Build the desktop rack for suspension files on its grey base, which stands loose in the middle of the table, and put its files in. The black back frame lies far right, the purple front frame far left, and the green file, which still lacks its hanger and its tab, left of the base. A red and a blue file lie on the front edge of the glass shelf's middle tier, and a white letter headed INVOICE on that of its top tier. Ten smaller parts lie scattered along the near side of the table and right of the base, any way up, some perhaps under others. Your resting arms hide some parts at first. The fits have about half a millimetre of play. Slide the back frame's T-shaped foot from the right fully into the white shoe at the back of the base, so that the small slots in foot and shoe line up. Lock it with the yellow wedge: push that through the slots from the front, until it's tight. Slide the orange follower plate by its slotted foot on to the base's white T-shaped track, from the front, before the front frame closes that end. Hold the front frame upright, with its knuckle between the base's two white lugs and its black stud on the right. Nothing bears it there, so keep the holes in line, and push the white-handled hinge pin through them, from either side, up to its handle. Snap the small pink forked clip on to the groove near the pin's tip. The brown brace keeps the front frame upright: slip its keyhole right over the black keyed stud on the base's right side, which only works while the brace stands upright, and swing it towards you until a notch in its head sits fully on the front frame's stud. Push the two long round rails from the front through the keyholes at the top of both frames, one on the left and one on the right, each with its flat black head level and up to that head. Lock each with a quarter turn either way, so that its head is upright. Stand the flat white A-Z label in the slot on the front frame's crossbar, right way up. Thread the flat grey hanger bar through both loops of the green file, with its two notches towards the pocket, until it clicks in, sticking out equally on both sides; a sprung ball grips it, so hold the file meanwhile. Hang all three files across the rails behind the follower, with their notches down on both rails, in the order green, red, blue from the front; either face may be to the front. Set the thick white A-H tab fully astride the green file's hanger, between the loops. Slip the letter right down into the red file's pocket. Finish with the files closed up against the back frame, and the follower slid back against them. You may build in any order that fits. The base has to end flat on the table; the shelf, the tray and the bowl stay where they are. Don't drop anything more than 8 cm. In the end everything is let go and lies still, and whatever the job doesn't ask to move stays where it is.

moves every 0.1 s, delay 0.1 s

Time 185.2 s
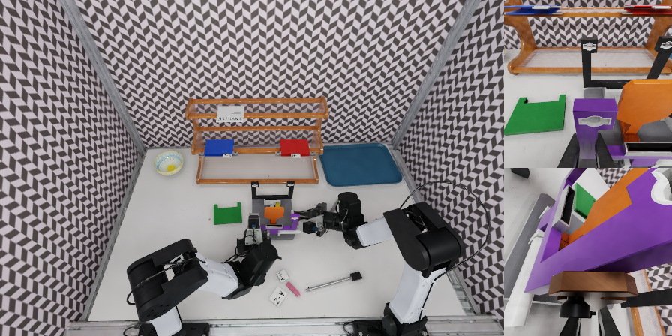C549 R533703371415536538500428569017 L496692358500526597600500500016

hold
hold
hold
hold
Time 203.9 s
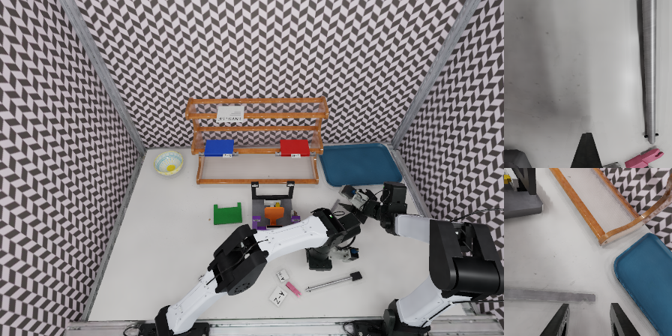C549 R576698384449554566555462574040 L544709330502600501497501400000

L500505503
L500504503
L501503503
L501501504
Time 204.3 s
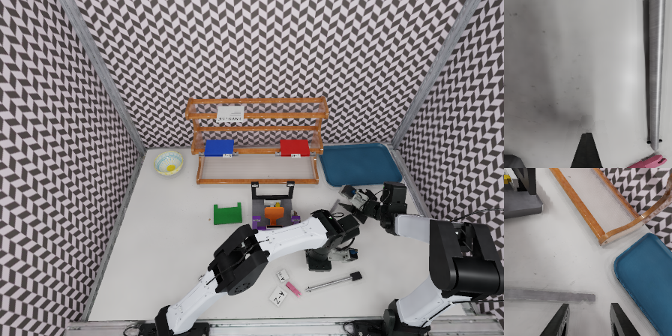C549 R576698384449554566555462574040 L544711330502600501498501400000

L500501503
L500501503
L500499503
L501498503
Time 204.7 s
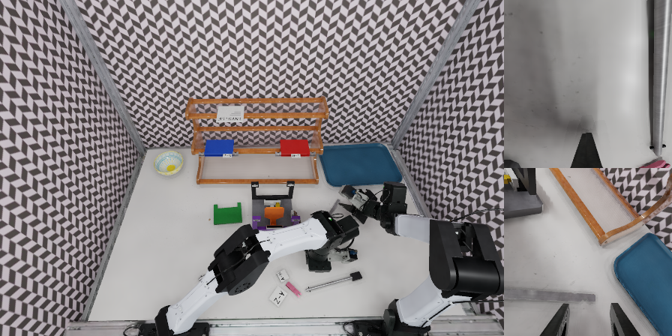C549 R576698384449554566555462574040 L544712330502600501498501400000

L500498503
L500498503
L499498503
L499498502
L500497502
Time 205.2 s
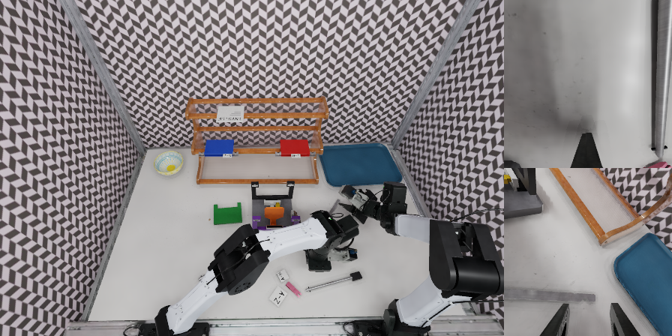C549 R576698384449554566555462574040 L544712331502600501499501400000

L500497500
L501497500
L501497500
L501497500
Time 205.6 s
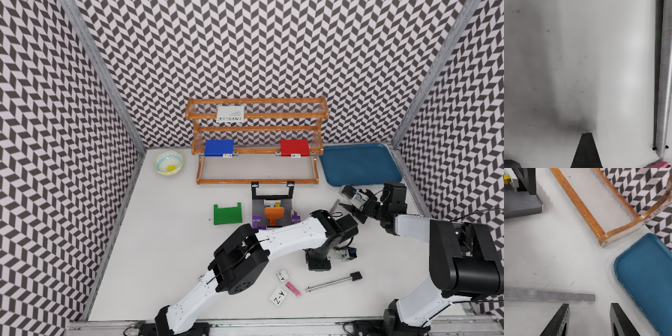C549 R576698384449554566555462574040 L544712331502600501500501400000

L501497500
L502498501
hold
hold
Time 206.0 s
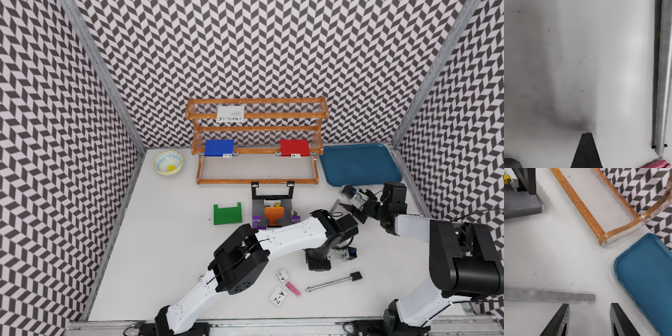C549 R576698384449554566555462574040 L544712331502600501500501400000

hold
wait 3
R488501493495495504500 L499499498500502501540
R475503485490490508500 L498497495501505501540
R467503479486487511500 L492494490502510504540
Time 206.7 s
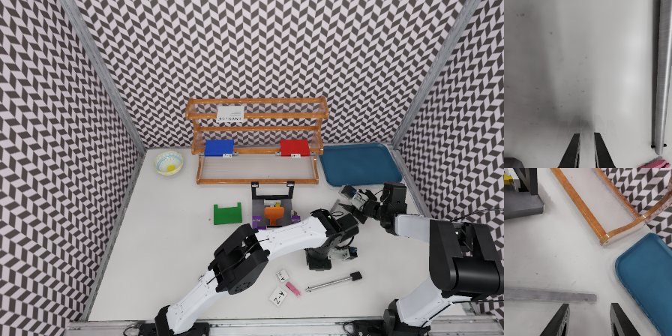C549 R574699383446555564554465576040 L544711331502600501500501400039

R461503475484484513500 L486493486503515507517
R460502471482484515500 L478491482505519510510
R461501469480485516500 L473488478506522511500
R462498468480485516500 L470483478507524510500
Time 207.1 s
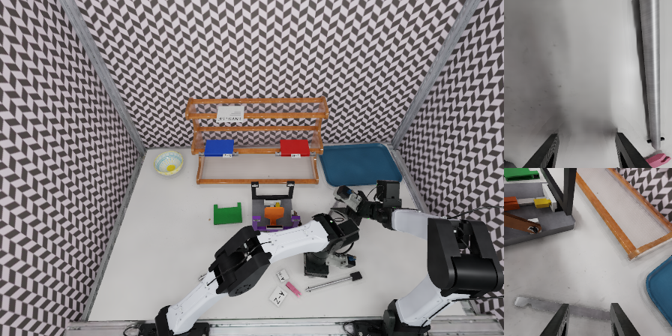C549 R565699378433556550547479586040 L540713327495600500488500401056

R463496467479486516500 L471477480507525509500
R464493467478486517500 L470478481507525509500
R465491466477487517500 L469481481507525509500
R466487466476488517500 L465484478507525510500
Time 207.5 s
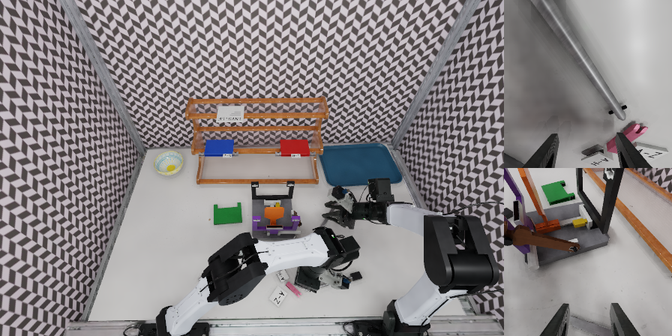C549 R556697371421553531536500593040 L532711319485599506466501406056

R468485467476488517500 L464485478507524510500
R477488474481491513500 L474485486506518507500
R483490478484494511500 L478484489506514505500
R486492480486495509500 L481484490505512503500
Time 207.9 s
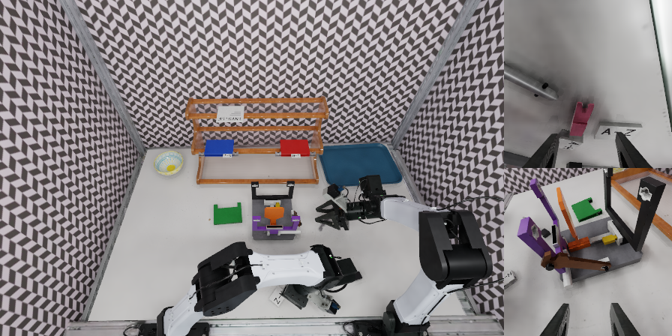C549 R548693365412546514525519595040 L523710311477596513447499415056

R487492482487496508500 L478485488505511504500
R488492485489496507500 L481484489504510503500
R490493487490497506500 L485485490504509502500
R491494490492497505500 L486487494503507502500
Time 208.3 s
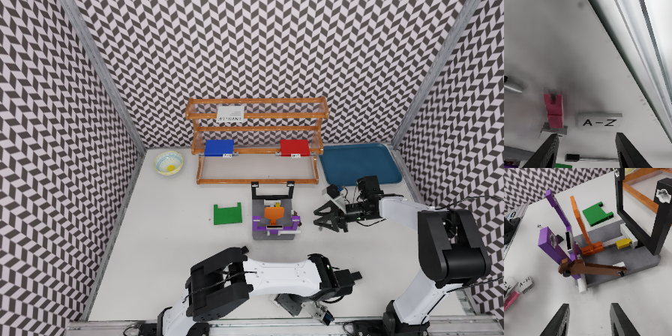C549 R546692362409542508521528594040 L519708307475595518440499420056

R491494489492497505500 L488488498503505501500
R490493489491497505500 L491489500503504501500
R490492488490496506500 L492490501503503500500
R490492488490496506500 L493490501502503500500
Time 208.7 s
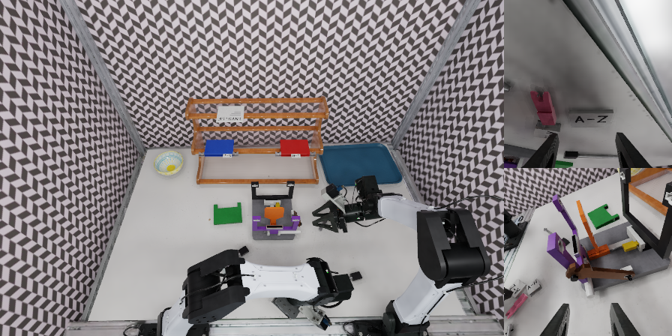C549 R544690360408540505518532593040 L517708306474595519438499421056

R490492488490497506500 L493490500502503500500
R492494488492497505500 L494490501502503500500
R493495490493498504500 L495491500502502500500
R495496492494498503500 L496494500
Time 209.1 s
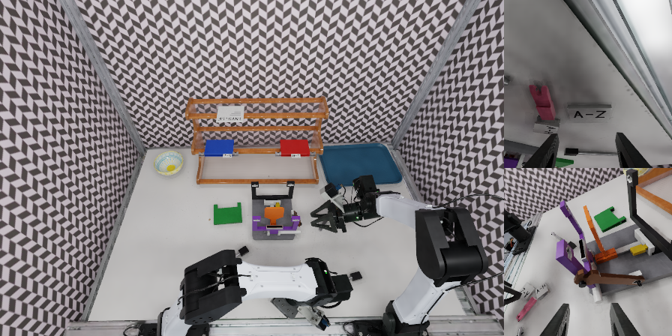C549 R543689359407537501515537592040 L516706306475595520437500422056

R495497493495499503500 L497498500
R496497494495499502500 L498501500
R496498494496499502500
R497498495497499502500
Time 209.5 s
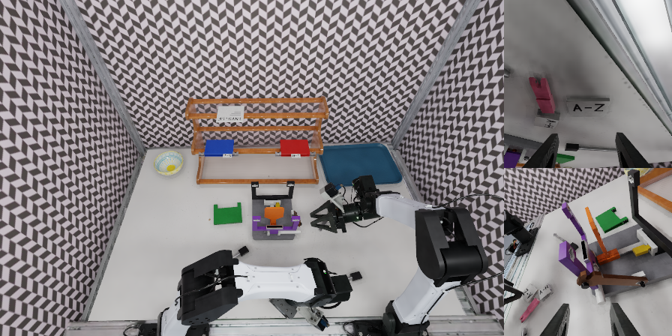C549 R542689358407536500515539591040 L515705306474594522436500423056

R498499496497499501500
R499499497
hold
hold
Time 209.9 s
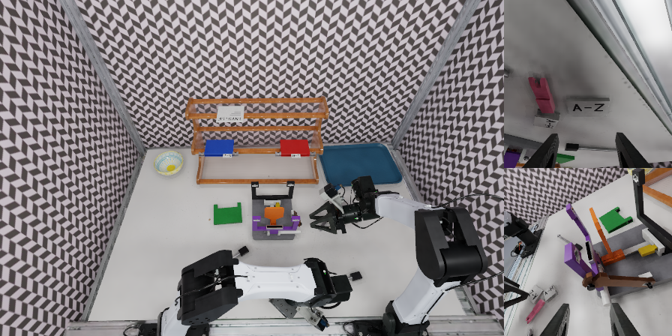C549 R541688357406535498514541590040 L515705306474594522436500423056

hold
hold
hold
hold
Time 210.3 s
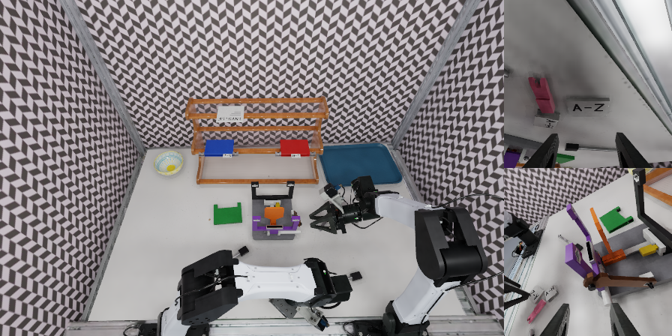C549 R541688357406535498513542590040 L515705306474594522436500423056

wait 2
L500508500
L500513500
L501517501
L503517501
L504516501
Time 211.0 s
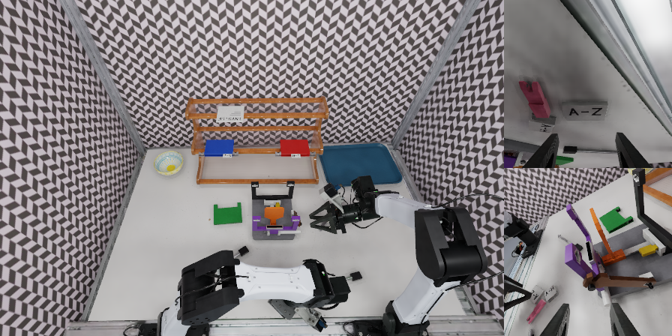C549 R541688357406535498513542590040 L515707306474594521436500423056

L503515501
L503515501
L503512501
L503512501
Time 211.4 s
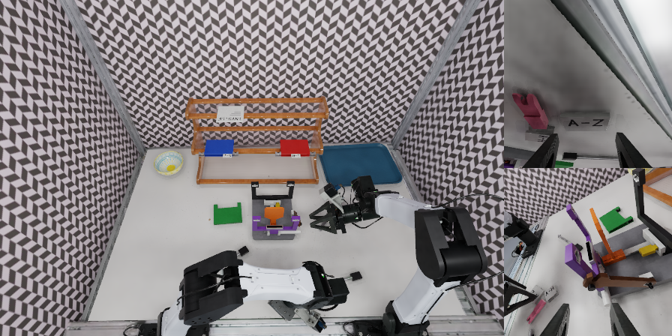C549 R541688357406535498513542590040 L515710306474594522436500423056

L503511501
L502511501
L502510501
L502509501
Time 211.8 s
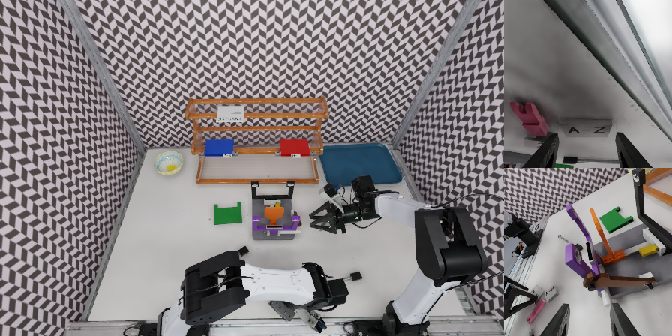C549 R541688357406535498513542590040 L515711306475594522436500423056

L501507501
L501507501
L501506501
L501506501
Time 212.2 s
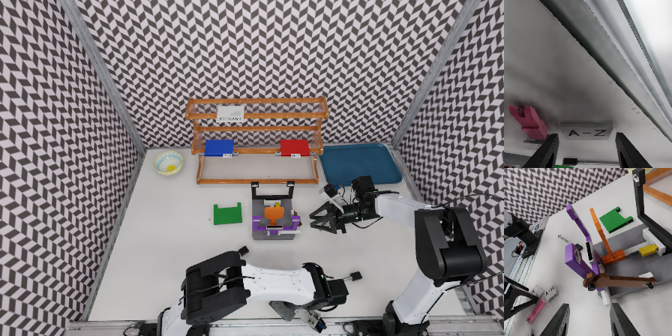C549 R541688357406535498513542590040 L515712306475594522436501423056

L501505501
L501503501
hold
hold
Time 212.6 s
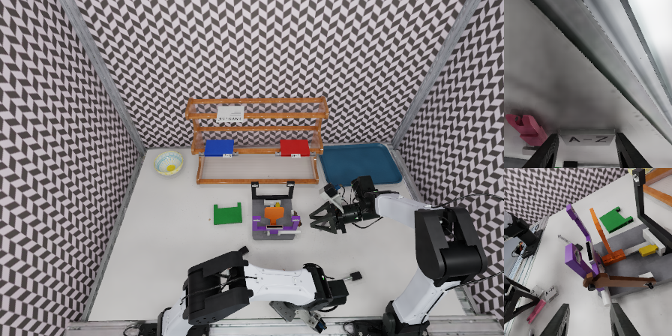C549 R541688357406535498513542590040 L516713306474594522436500423056

hold
hold
L499500500500500500460
L499500500500500500460
L500500500500500500460
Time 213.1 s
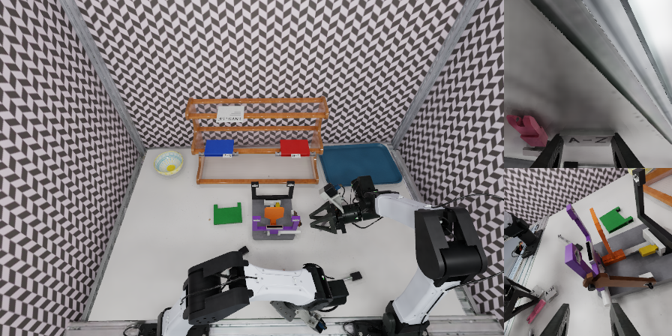C549 R541688357406535498513542590040 L516713306475594522436500423047

L500500499500500500460
L500500500500500500460
L500495500
L501490501
L501480501
L501470501
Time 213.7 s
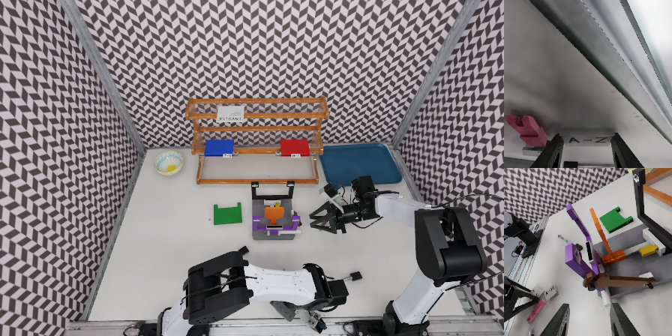C549 R541688357406535498513542590040 L515713306474594522436500423047

L504470501503497495490
L504474501506495492490
L505476503509491487490
L506478506511487484490
